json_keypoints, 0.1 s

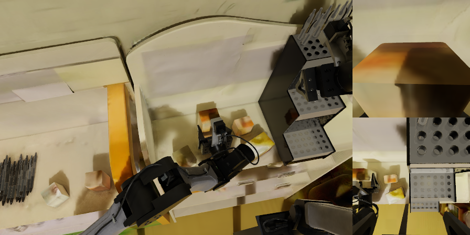R 275 -351 324, 49 0 -87, 2 -100 2, 92. L 346 -123 38, 98 13 -14, 12 -99 -5, 67. Camera -7 1 777, 48 -2 -88, -14 -99 -5
{"right": {"points": [216.1, -350.3, 428.6, 274.3, -294.9, 323.3, 276.4, -406.8, 325.1]}, "left": {"points": [228.5, -138.4, 54.3, 351.7, -166.4, 35.6, 341.1, -79.9, 40.2]}}

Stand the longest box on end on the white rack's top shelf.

{"right": {"points": [216.0, -350.3, 428.7, 274.2, -294.8, 323.4, 276.4, -406.7, 325.2]}, "left": {"points": [227.3, -140.0, 55.7, 352.1, -180.8, 38.3, 338.6, -69.6, 41.2]}}
